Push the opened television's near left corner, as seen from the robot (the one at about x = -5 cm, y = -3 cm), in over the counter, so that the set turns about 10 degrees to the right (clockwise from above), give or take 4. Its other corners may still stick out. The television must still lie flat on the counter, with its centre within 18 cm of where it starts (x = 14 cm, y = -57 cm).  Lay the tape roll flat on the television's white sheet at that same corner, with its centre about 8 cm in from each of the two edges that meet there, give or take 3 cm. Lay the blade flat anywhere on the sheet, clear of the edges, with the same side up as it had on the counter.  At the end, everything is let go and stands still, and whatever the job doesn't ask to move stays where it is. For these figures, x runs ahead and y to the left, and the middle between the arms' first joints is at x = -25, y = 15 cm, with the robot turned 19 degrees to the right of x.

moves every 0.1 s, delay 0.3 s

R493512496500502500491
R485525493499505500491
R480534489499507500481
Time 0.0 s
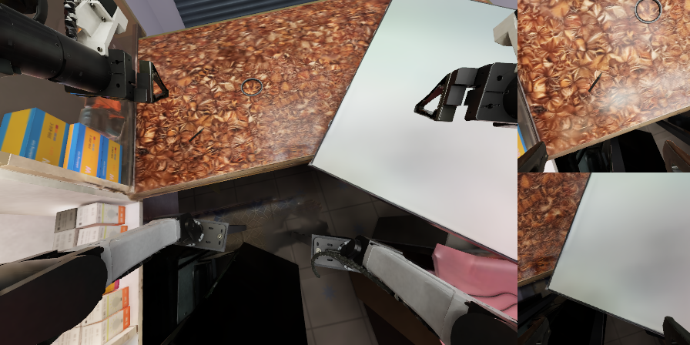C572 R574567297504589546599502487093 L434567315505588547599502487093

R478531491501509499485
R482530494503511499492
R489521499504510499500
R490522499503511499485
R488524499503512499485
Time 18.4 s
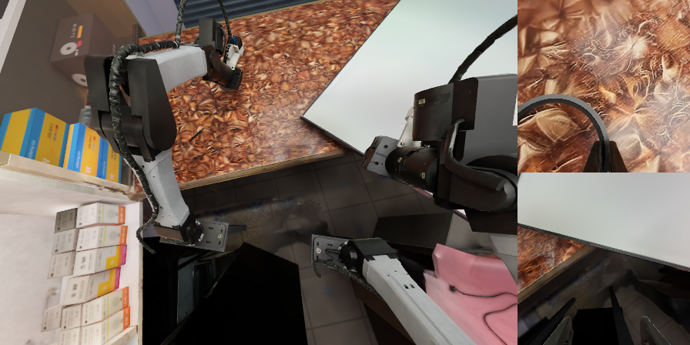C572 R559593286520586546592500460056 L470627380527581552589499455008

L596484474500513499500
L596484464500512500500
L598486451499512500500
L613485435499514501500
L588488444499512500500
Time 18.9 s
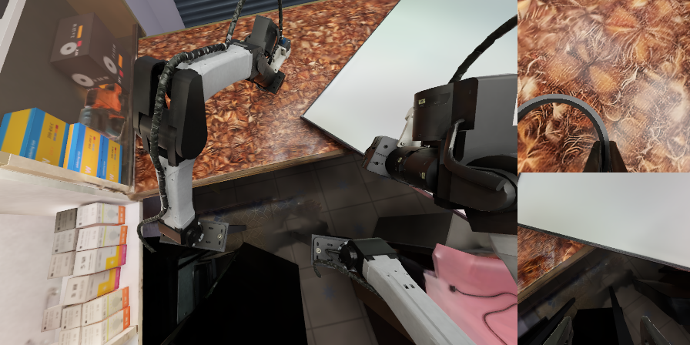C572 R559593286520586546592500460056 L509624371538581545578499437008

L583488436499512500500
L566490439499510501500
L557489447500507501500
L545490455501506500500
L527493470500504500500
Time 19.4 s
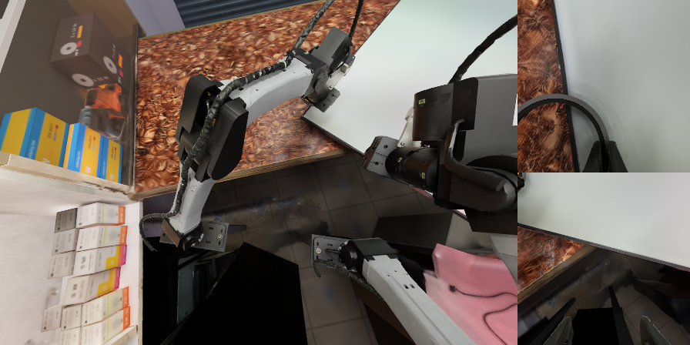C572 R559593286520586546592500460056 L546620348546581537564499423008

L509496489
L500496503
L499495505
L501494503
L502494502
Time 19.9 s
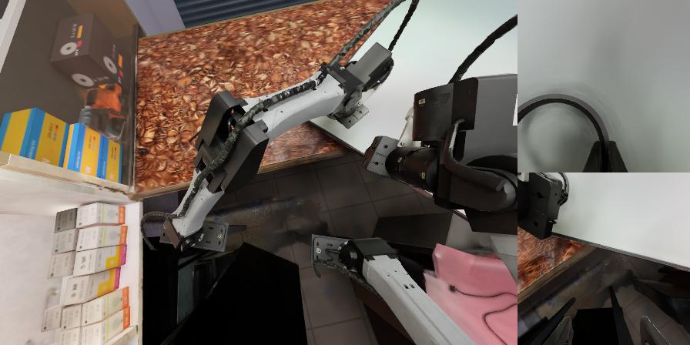C572 R559593286520586546592500460056 L560619333548582532558499418008

L502495502
L502497501
hold
hold
hold
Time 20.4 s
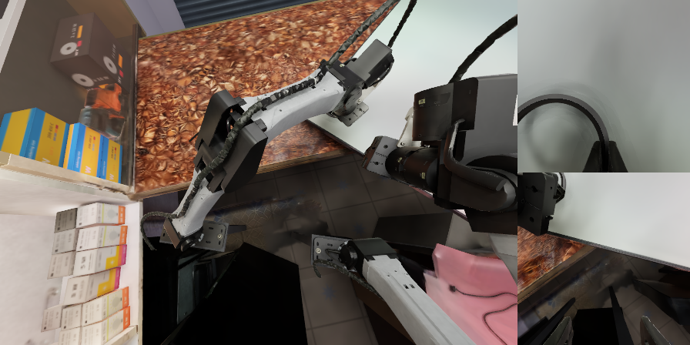C572 R559593286520586546592500460056 L560617334548581534559499419008

L500509499
L500518499
L500523499
L500526499
L501522500
L502519501
L502514500
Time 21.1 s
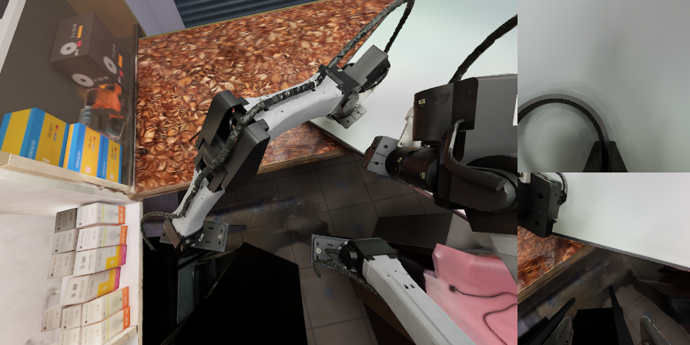C572 R559593286520586546592500460056 L559621334547582533559499419008

L501510500
L501507499501500499526
L500508498500500500526
L499507498500500500517
L498507497
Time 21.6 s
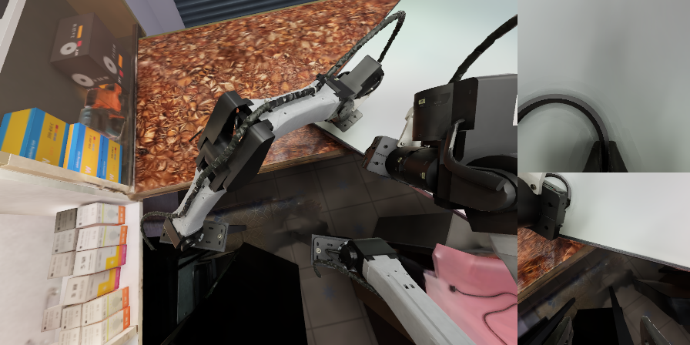C572 R559593286520586546592500460056 L560625335548581534559499419012

L498507497
L497507496
L495493495498500503500
L494480494497500503500
L491463493497500503500
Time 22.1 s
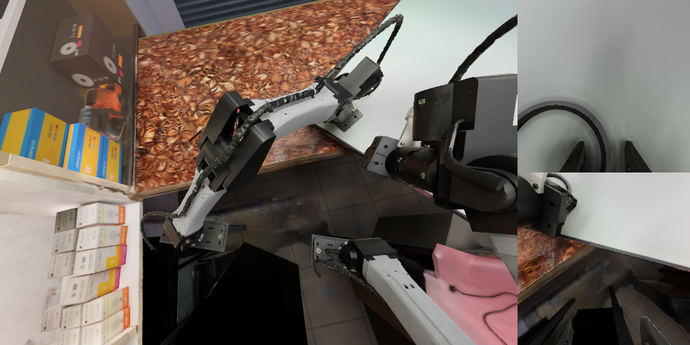C572 R559593286520586546592500460056 L561625336550579536559499419033

L491446493
L495440495
L497439496502501497500
L497447497503500496500
L499452498503500495500
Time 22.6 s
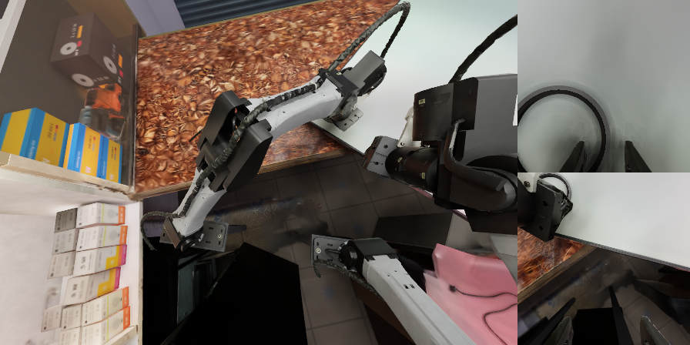C572 R559593286520586546592500460056 L558622334544584532560499420033

L501456499504500495500
L502457501505500494500
L504458503505501493500
L504460503505500493500
L504460503505500493500
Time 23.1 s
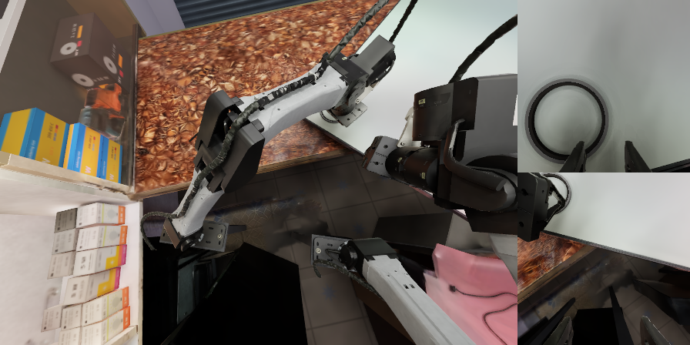C572 R559593286520586546592500460056 L556617332542585531560499420033

L506460503505501493500
L505460504506501493500
L505463503505501493500
L504473501504501495500
L503488501502500497500
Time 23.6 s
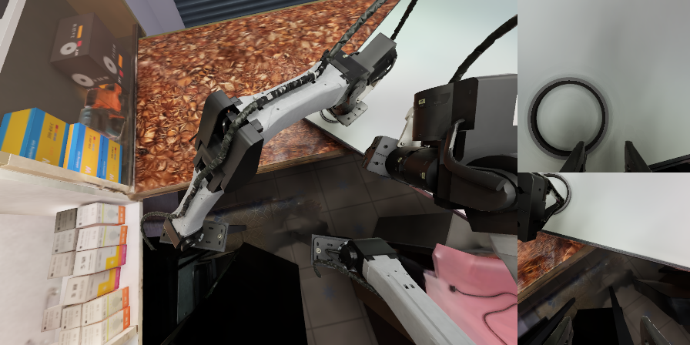C572 R559593286520586546592500460056 L556615332543585531560499420033

L502503501
L500510501
L500510500
L501510500
L501510500
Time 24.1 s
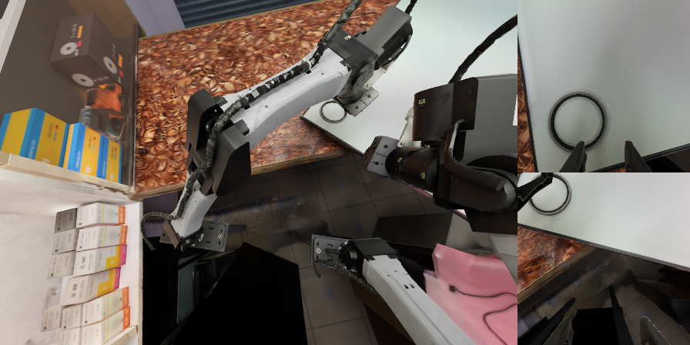C572 R559593286520586546592500460056 L557604333548580535560499420033

L500510500
L500510500
L500510500
L500508500
L500507500
L500507500
L500505500
L500503500
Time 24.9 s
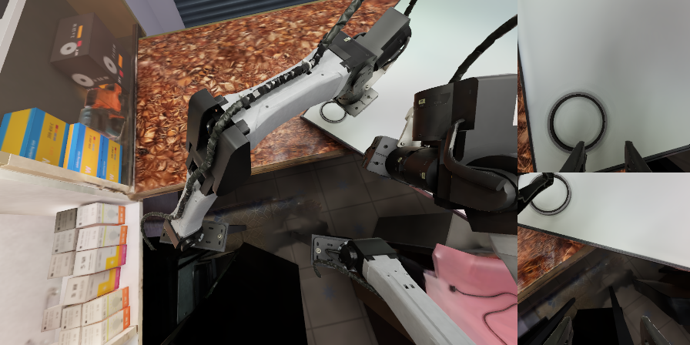C572 R559593286520586546592500460056 L557605333548580535560499420033

hold
hold
hold
L496500503
L486502511500500501500
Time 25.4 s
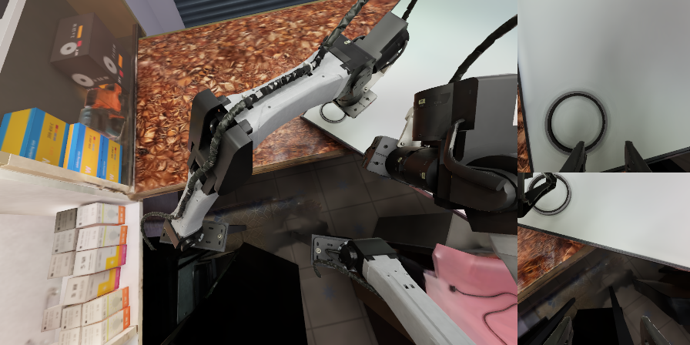C572 R559593286520586546592500460056 L557606333547581534560499420033

L471505522499500502500
L450505537499499503500
L431502548500499502500
L415497550501500501500
L404489547502502499500
L398483541504504497500
L392484532504505495500
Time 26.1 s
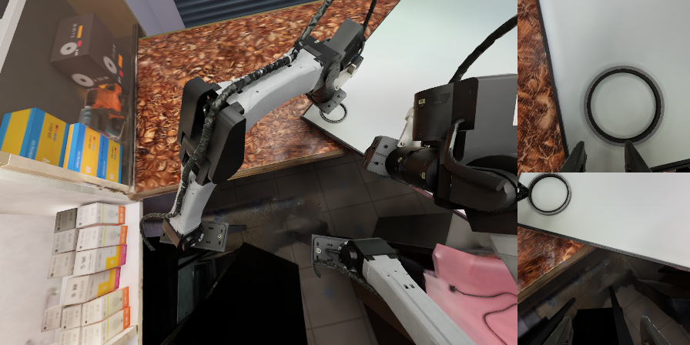C572 R559593286520586546592500460056 L540617344539587531563499423033

L386489519504505495500
L385494506505505494500
L388495493506506493500
L396494481508506492500
L407493473510506491500
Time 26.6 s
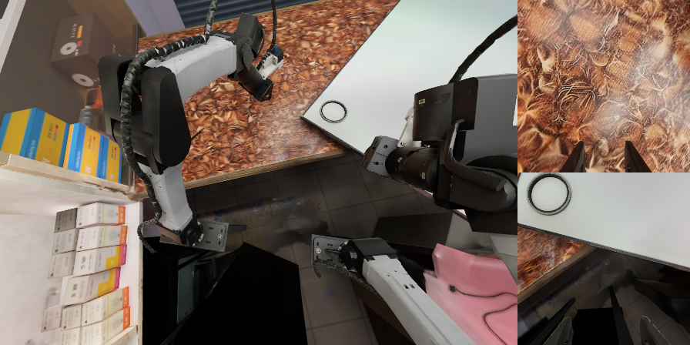C572 R559593286520586546592500460056 L491623359535589529569496428033

L418492465512505491500
L431492460514505491500
L443492458515505492500
L456491460516504493500
L468489465516504494500
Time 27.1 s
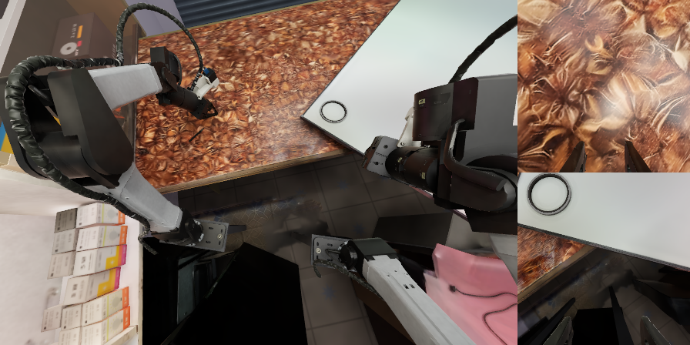C572 R559593286520586546592500460056 L444630348539586532573492433033

L478488471515504495500
L487487479513504496500
L495486488511505497500
L502485495509505497500
L505484499507504497500
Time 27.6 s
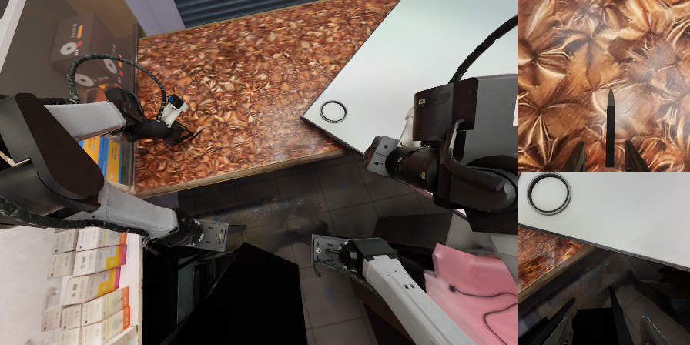C572 R559593286520586546592500460056 L424633331543580542576494435033

L506485499506503497500
L505486499505502497500
L505486498505502498500
L504486499504502498500
L504488499503502498500
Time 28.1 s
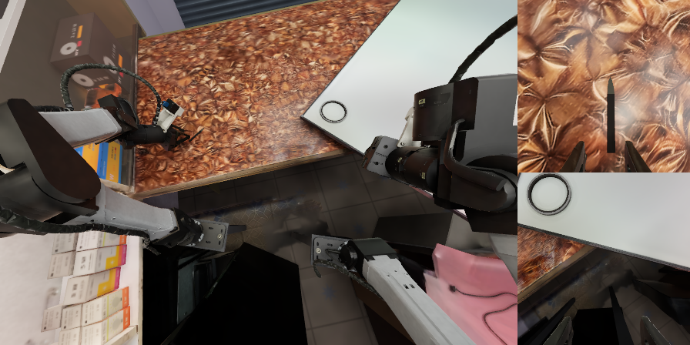C572 R559593286520586546592500460056 L423633330544577545574497433033

L503493499
L502498499
hold
hold
hold
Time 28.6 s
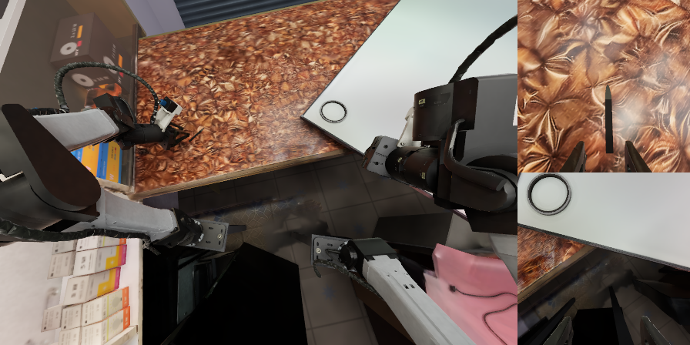C572 R559593286520586546592500460056 L424630330546575548573499431033

hold
L499499501
L499499502
L499499502
L499499502
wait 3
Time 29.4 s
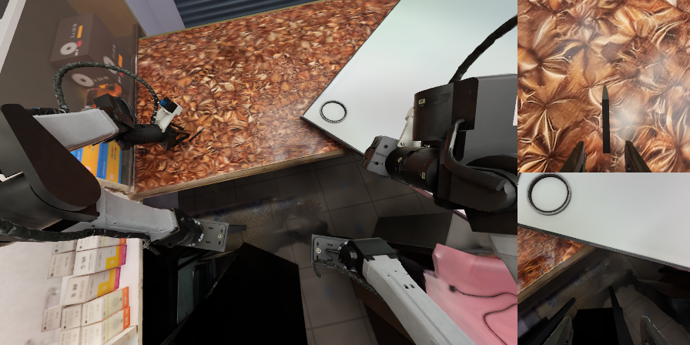C572 R559593286520586546592500460056 L424630329547575547573498431033

hold
L504507503500499500500
L508514506
L510521506500498500500
L512529503498497499500
L509533500497497499500
L505531500497498500500
L502528500497498501500
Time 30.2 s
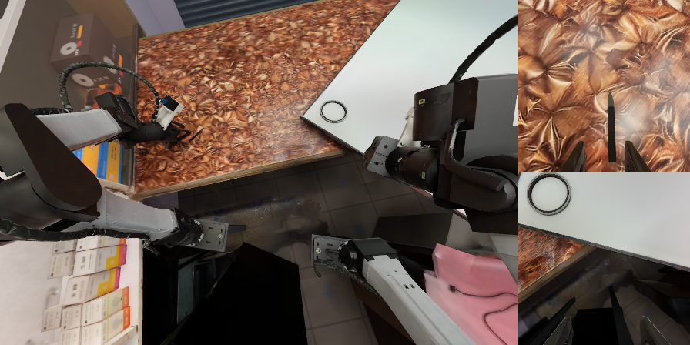C572 R559593286520586546592500460056 L425630332546573550573500432033

L501527498497498501500
L502523496497499500500
L502519494497499500500
L502515495497499500473
L503514494497499500473
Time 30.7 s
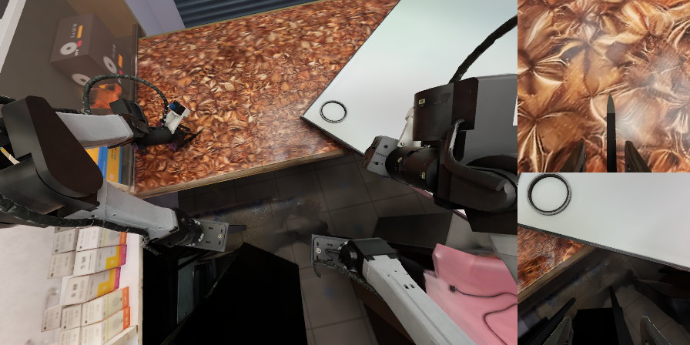C572 R559593286520586546592500460056 L426637333546573550574500433033

L503514493496499500486
L504514492495499500500
L503512493496499500500
L502509495497500500500
L502509495497500500500
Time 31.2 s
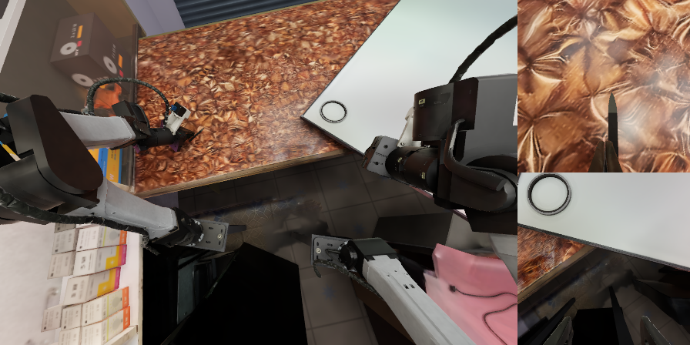C572 R559593286520586546592500460056 L426639333546573551574500433002

L501499494496500500500
L501490494496500500500
L501479494496500500500
L501468495497500501500
L500464499
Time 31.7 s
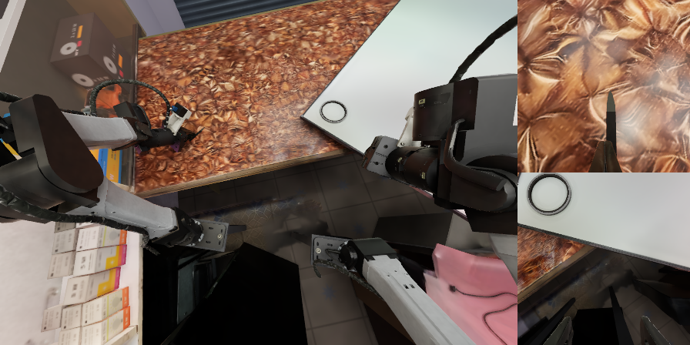C572 R559593286520586546592500460056 L427639333546573551574500433002

L499464503
L499471503
L499478502
L499480503
L498480504
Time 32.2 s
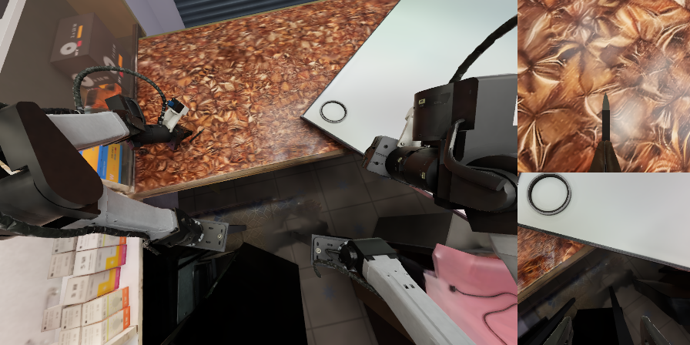C572 R559593286520586546592500460056 L427633331546575548574497433002

L498481505504500501500
L498482506504500501500
L498482506504500501500
L498483506504500501500
L497483507504500501500
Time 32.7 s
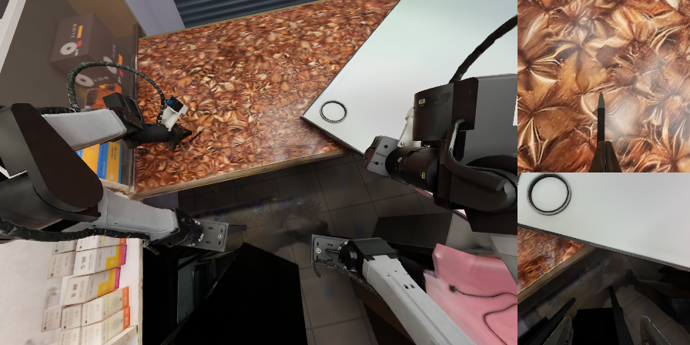C572 R559593286520586546592500460056 L428631330547576546574495433002

L498485506504500501500
L499490504503500501500
L500496501
hold
hold
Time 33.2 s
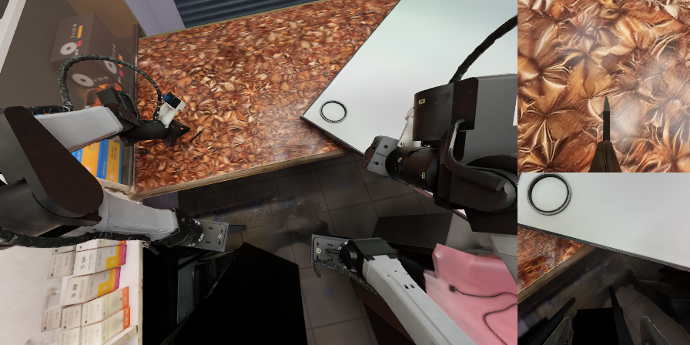C572 R559593286520586546592500460056 L427628332545575548575498433002

hold
hold
L500512500500500500518
L500522500500500500518
L501522500500500500511
L502529497498500499515
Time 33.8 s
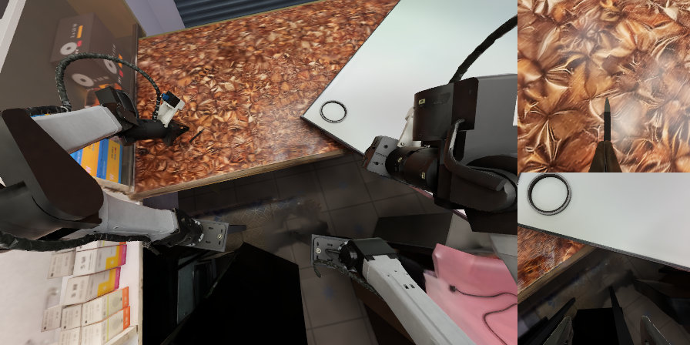C572 R559593286520586546592500460056 L427627332545575549575498433005

L502529497498500499514
L501529498499500499507
L502527497
L502523497
L502520498
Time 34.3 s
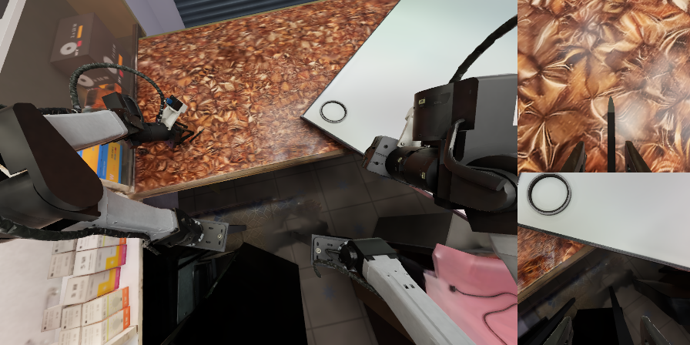C572 R559593286520586546592500460056 L427632332545574549575499434033

L502519497
L502519496
L503520495
L503517495
L503516494
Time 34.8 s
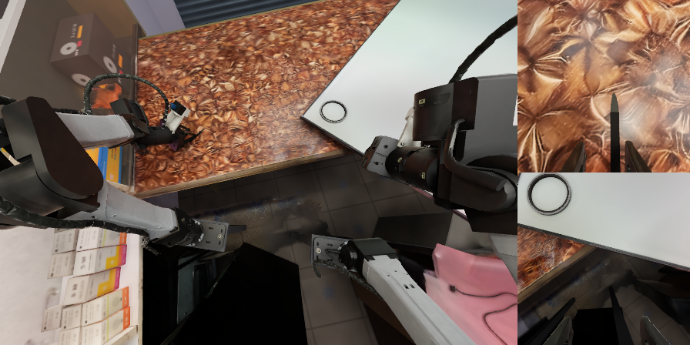C572 R559593286520586546592500460056 L426637333545574550575500434033

L503515494
L503514494
L503514493497501498500
L504513493497501498500
L503512493497501499500
